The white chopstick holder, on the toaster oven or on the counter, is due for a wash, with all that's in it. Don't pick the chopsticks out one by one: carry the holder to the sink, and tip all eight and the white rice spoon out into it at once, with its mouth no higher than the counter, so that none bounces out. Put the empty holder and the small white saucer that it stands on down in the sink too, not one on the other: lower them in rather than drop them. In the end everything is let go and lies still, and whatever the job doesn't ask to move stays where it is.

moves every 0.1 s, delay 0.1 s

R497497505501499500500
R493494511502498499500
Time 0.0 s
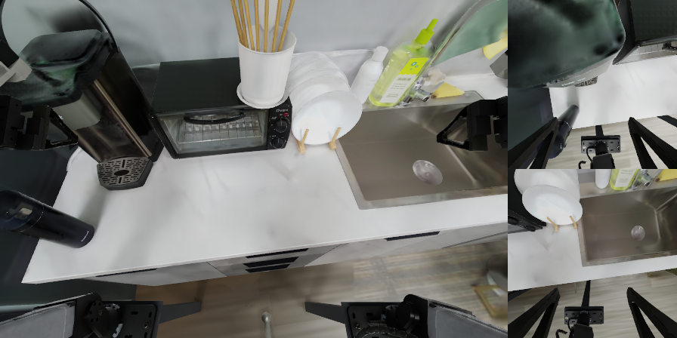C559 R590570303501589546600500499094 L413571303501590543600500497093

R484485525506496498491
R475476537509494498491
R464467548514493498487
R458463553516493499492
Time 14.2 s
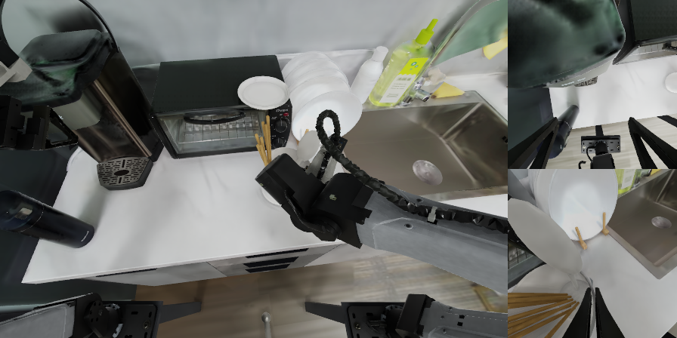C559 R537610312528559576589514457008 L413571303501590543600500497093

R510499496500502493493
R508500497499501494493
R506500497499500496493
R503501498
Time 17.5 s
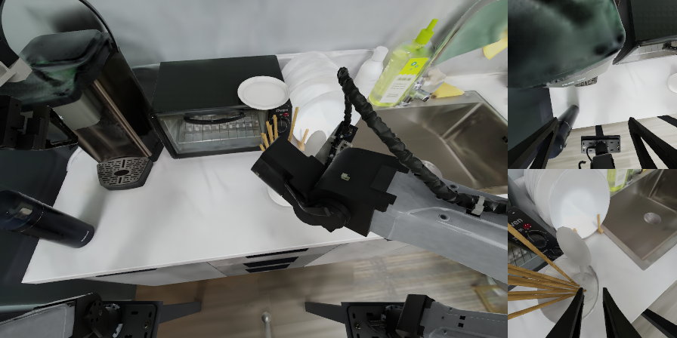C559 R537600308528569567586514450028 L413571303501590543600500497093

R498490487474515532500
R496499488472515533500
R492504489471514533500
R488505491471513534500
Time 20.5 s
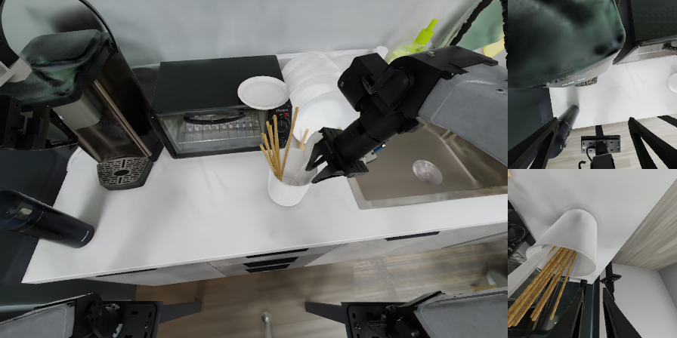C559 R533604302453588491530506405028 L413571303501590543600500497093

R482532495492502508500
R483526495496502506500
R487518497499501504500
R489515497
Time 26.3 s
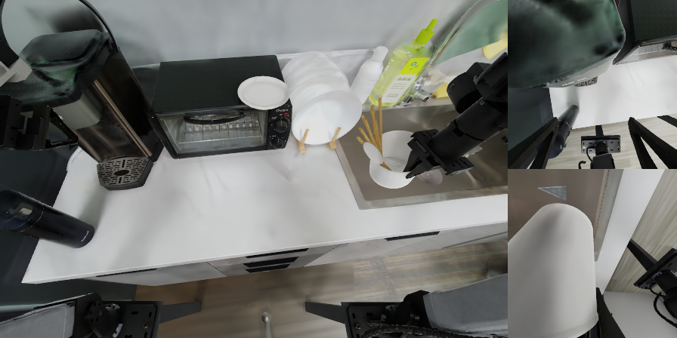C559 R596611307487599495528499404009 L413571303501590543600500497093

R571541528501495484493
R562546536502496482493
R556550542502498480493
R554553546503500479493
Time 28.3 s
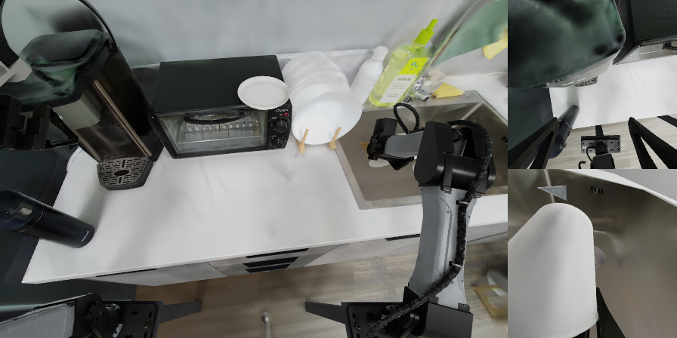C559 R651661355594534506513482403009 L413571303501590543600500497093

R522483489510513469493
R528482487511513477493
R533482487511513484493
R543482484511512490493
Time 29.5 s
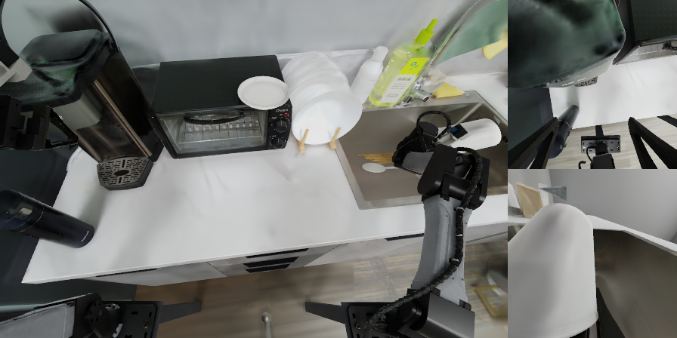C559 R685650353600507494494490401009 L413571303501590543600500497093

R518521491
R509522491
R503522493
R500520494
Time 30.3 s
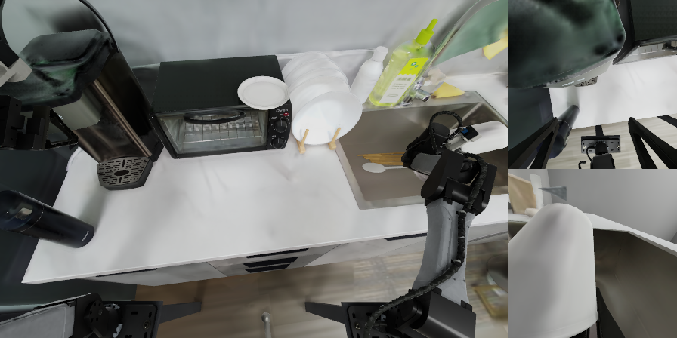C559 R692653352599509493495487401009 L413571303501590543600500497093

R501508494503502499493
R501499496504502498493
R501493498505502498493
R501492499504502498493
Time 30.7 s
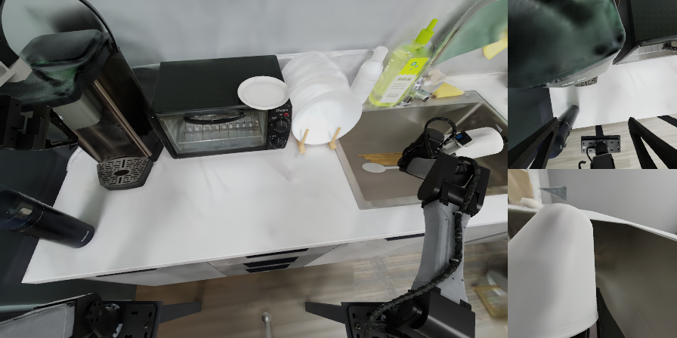C559 R691657351599509493495487401009 L413571303501590543600500497093

R501494499
R501495500
R500497500
hold
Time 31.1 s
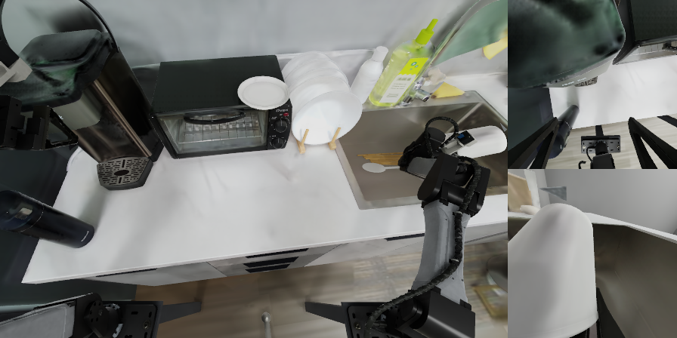C559 R691656351599508492493490401009 L413571303501590543600500497093

hold
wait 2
R501503498498499504493
R502507496497499508493
R505515490494497518493
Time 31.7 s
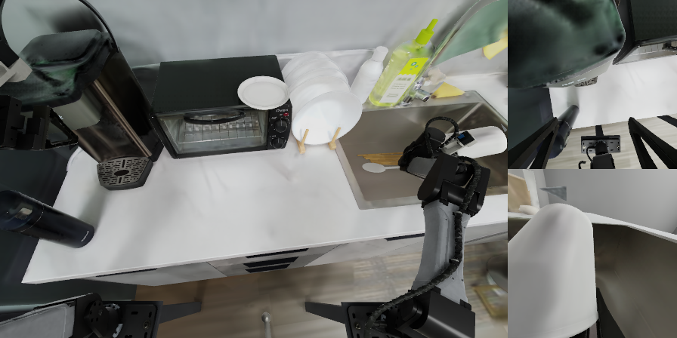C559 R691657350599509492492490401009 L413571303501590543600500497093

R508517487492496526493
R511517483491496532493
R511519481491496536493
R506525482491496535493
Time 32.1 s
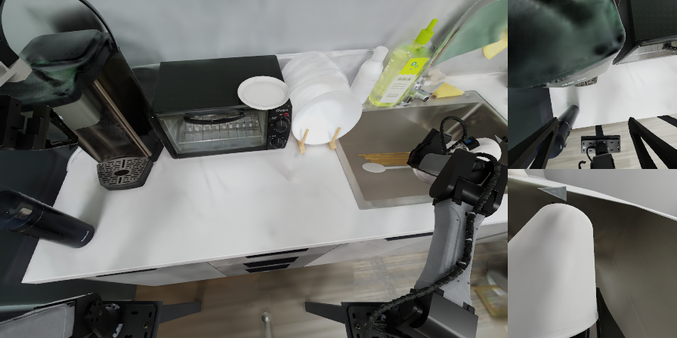C559 R695664346595530492498480402009 L413571303501590543600500497093

R500529484491495533493
R495527489492496525493
R492528492494497518493
R489528495495498512493
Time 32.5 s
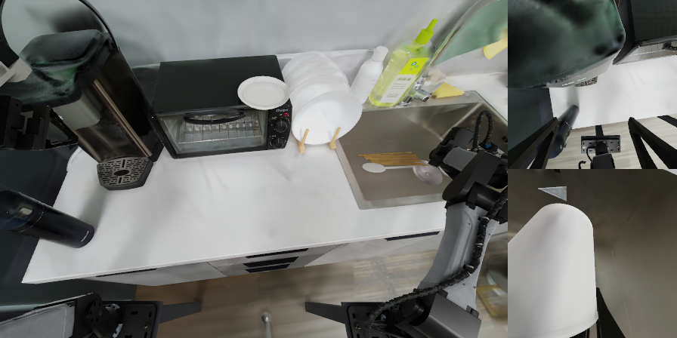C559 R700667341584553491505476403008 L413571303501590543600500497093

R487532495494498509493
R487531493494498507493
R489525494495499506493
R491518496496499504493
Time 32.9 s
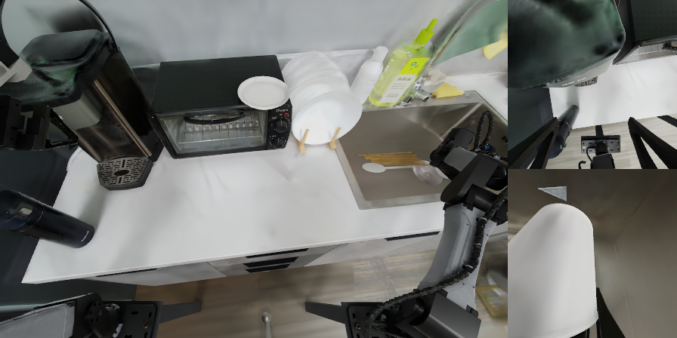C559 R699671341581557491507475403008 L413571303501590543600500497093

R492516496496499504493
R492516496496499504493
R492516496496499504493
R493515496496499503493
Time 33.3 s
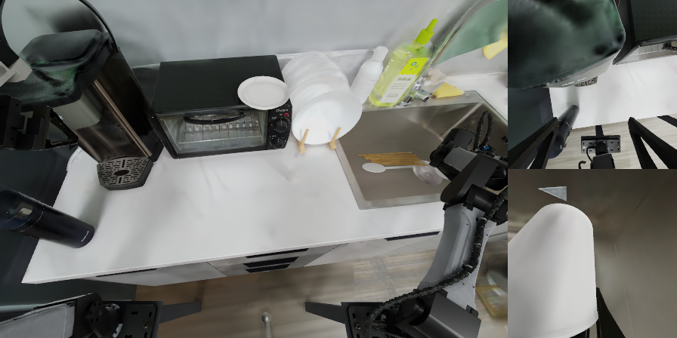C559 R698672341581558491507475404008 L413571303501590543600500497093

R494511497497499502493
R496506499
R496506499
R496506499
R496506499
R497506499
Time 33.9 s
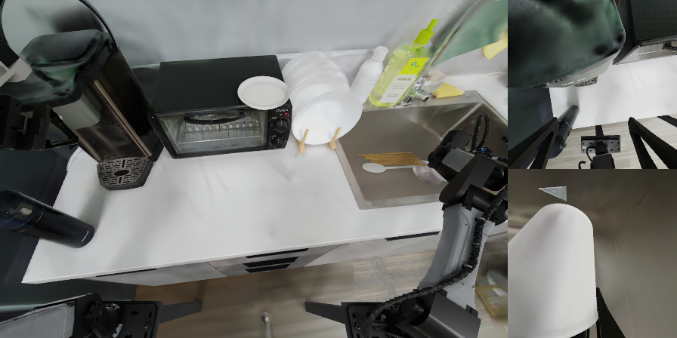C559 R698674340580559490508474404008 L413571303501590543600500497093

R498506498
R498506497
R499505497
R498506497
R498505497
R498505497
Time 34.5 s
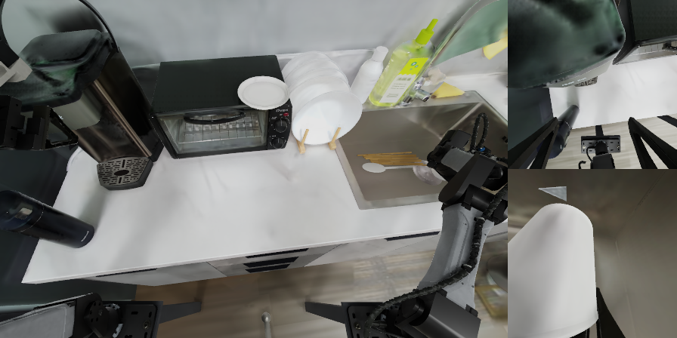C559 R697674341581558491508474404008 L413571303501590543600500497093

R498505497
R499504497
R499504497
R499504497
R499504497
R499504497
R499504497498500502521
R499504498498500502521
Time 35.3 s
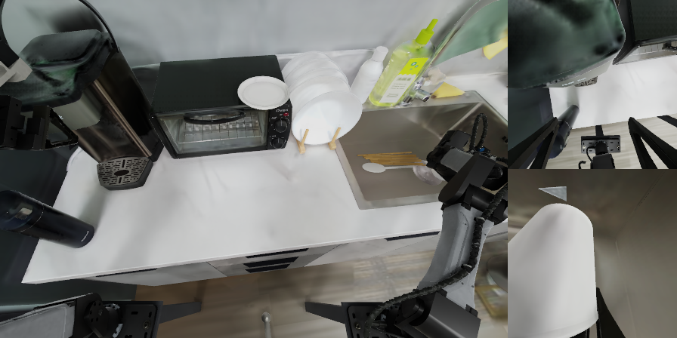C559 R697674340580559490508473404010 L413571303501590543600500497093

R500502498499500501516
R505490504503501497500
R509481508506502495500
R508480508506501495500
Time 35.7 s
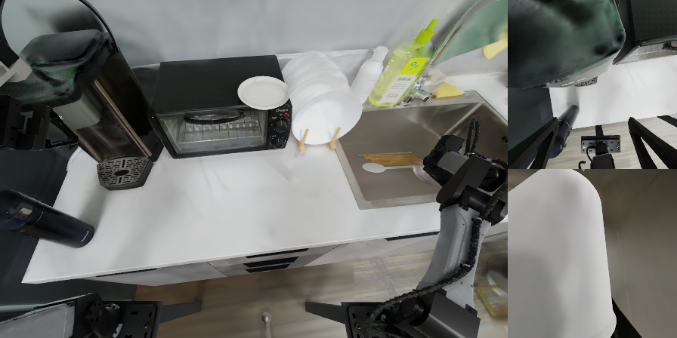C559 R695680338577563488511468406028 L413571303501590543600500497093

R508479508506501495500
R508478508505501495500
R503477507504501496500
R498476507504501497500
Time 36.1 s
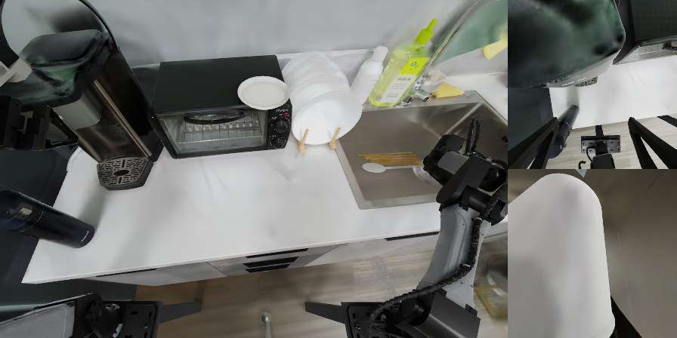C559 R695680339578562489511469406028 L413571303501590543600500497093

R489467507504501497500
R480457509504501496500
R471439514505501495500
R467425518506502494500
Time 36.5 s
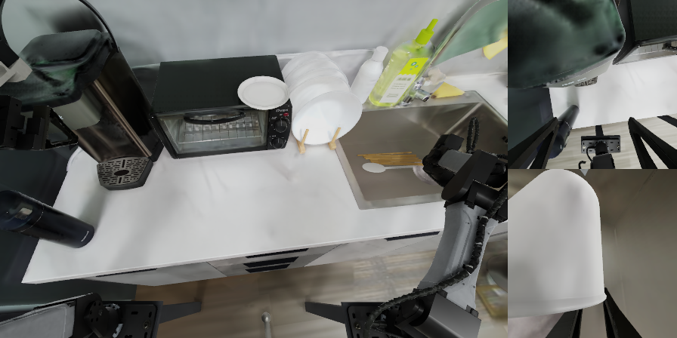C559 R690677337576563488512467406028 L413571303501590543600500497093

R464414516506502494500
R463411509504502495500
R457418497500497497495
R452427490496493498495
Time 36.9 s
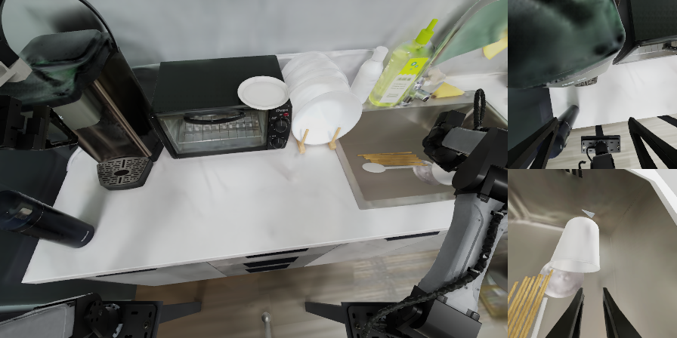C559 R679654344579561493514472405027 L413571303501590543600500497093

R444439482492484500500
R440445483489477500500
R436450482488470500500
R436450488490466501500
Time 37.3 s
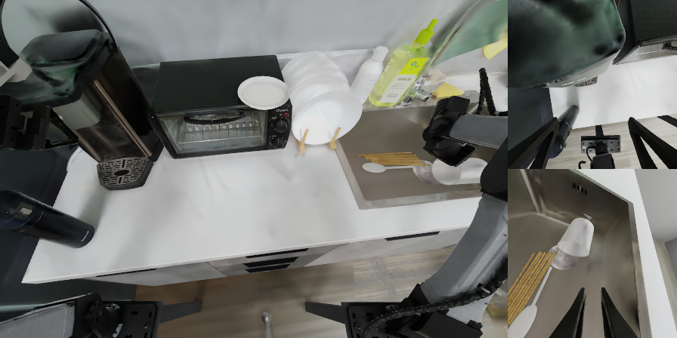C559 R657635336578563502533462414024 L413571303501590543600500497093

R435451490490464501500
R434452492490463502500
R432455491489463502500
R429459488488463502500
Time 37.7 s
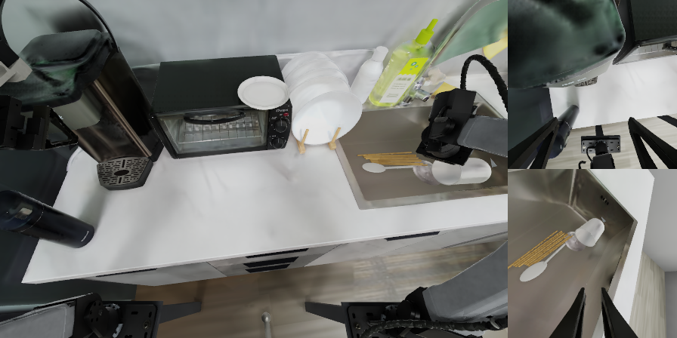C559 R639621332573565520559456432024 L413571303501590543600500497093

R426464486487463500500
R424468485486463498500
R423471486486464496500
R423472486487465495500
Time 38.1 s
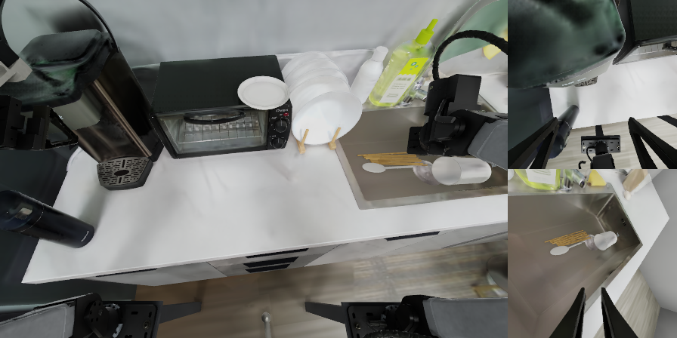C559 R615606330562567541578450463024 L413571303501590543600500497093

R424473485487466494500
R426473484488466493500
R427469485489466492500
R428463487491467492500
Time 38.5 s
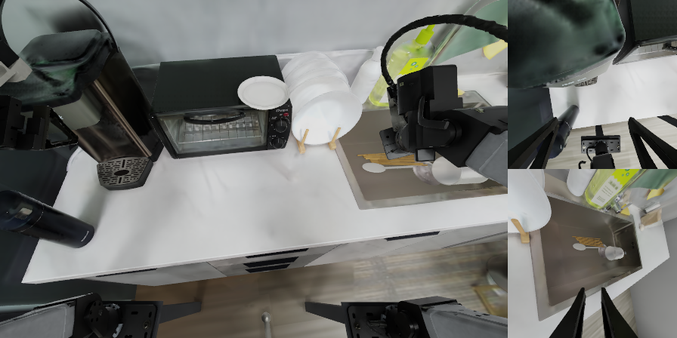C559 R585597327546569557581442504024 L413571303501590543600500497093

R428461488491467493500
R429462487491467493500
R435468486491467492500
R439475487491467490500
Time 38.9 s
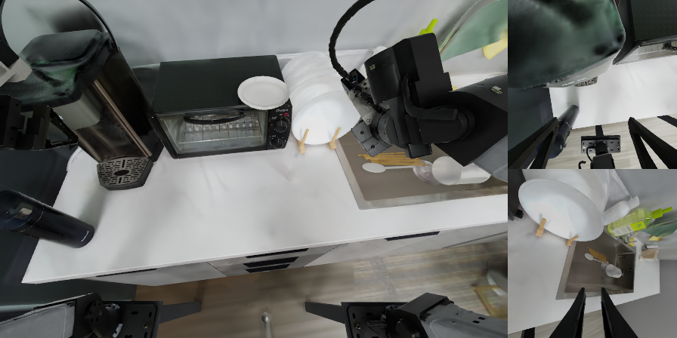C559 R560582325527568568570438534024 L413571303501590543600500497093

R450485491493466488500
R458490495495465487500
R467492498498464486500
R468488501502463487500
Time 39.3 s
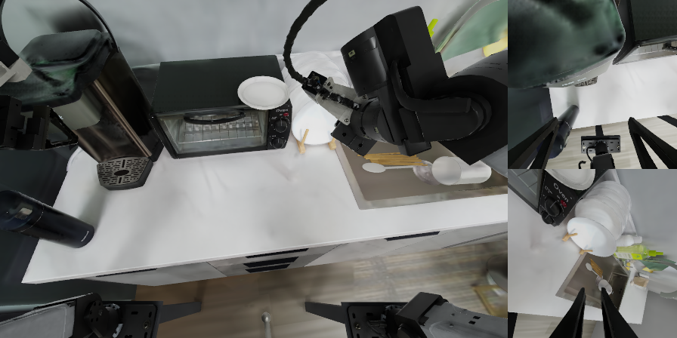C559 R547579322514570570550434556024 L413571303501590543600500497093

R466484503505461489500
R465482503507460490500
R465482503507459490500
R465484502507458490500
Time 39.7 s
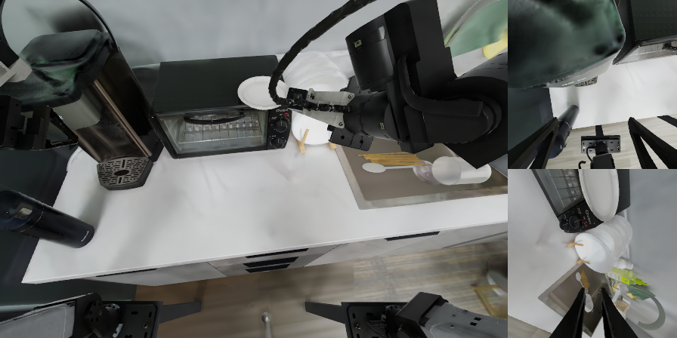C559 R539576323497569573519429568024 L413571303501590543600500497093

R466485503506459490500
R465484504507459491500
R465487512507464493500
R464494519506469494500
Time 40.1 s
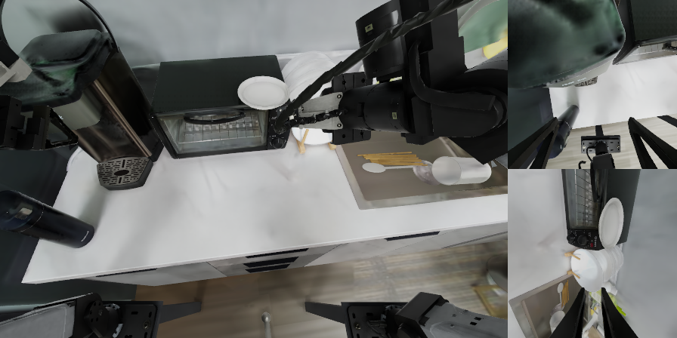C559 R530574323477568570485427567024 L413571303501590543600500497093

R466504525504478496500
R469508528503485498500
R476505524504490501500
R482500519504494502500
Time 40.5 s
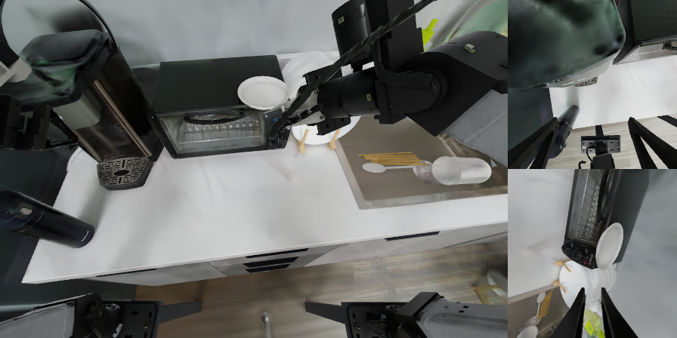C559 R522578330468570564467428561024 L413571303501590543600500497093

R488493511504496503500
R492490507504497504500
R493490505503498504500
R494492503502498503500
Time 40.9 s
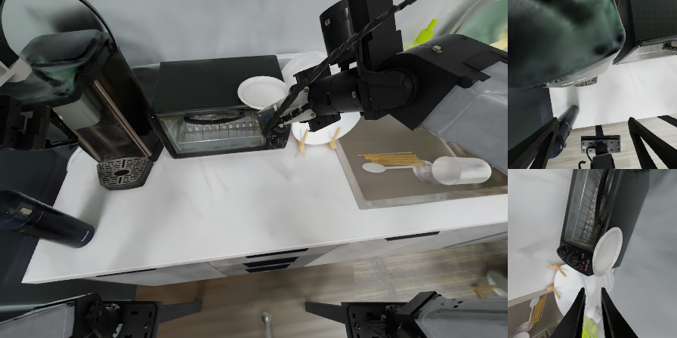C559 R519579332466569564466427559024 L413571303501590543600500497093

R495493503502498503500
R495494503502498503500
R496495502502499502500
R497497502
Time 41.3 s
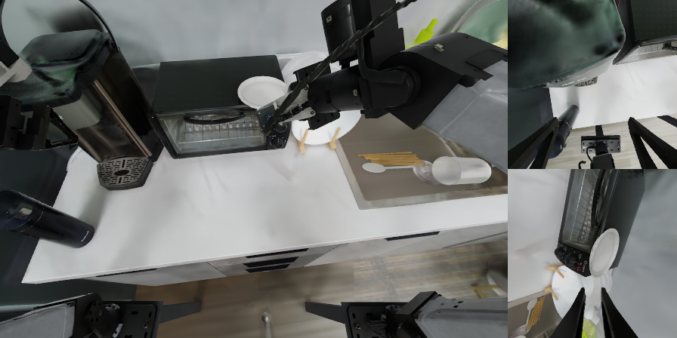C559 R518578333464567565466426558024 L413571303501590543600500497093

R498498501
hold
hold
hold
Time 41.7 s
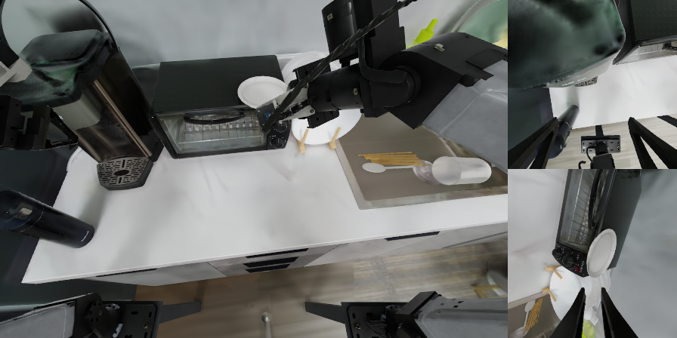C559 R518577333464566566467425557024 L413571303501590543600500497093

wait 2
R500505501
R500509502
R499519504
R498531505
R497537507
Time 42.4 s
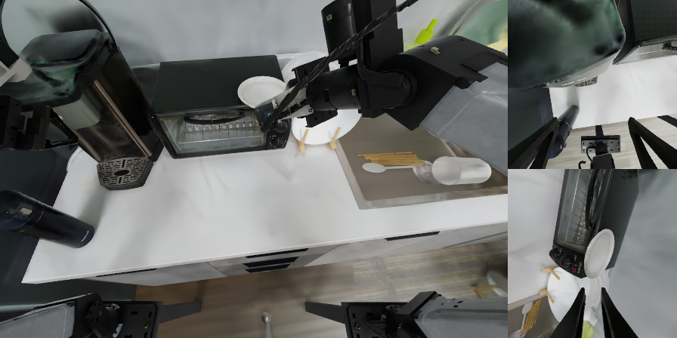C559 R518578334463565567467424556024 L413571303501590543600500497093

R495533511
R493523514
R492516515
R492513515
